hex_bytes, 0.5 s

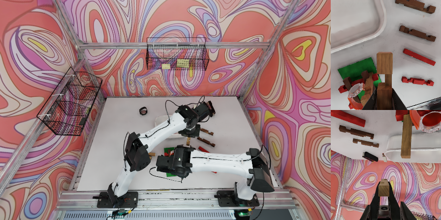R 105 678 319, 24 58 78, -97 9 23, 34. L 132 699 405, 16 96 21, 96 -11 -25, 16. Camera 885, 0 77 64, 100 0 0

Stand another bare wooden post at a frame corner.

80D7F780A8008008009BD7FC80D8047EA80F7EEFFF
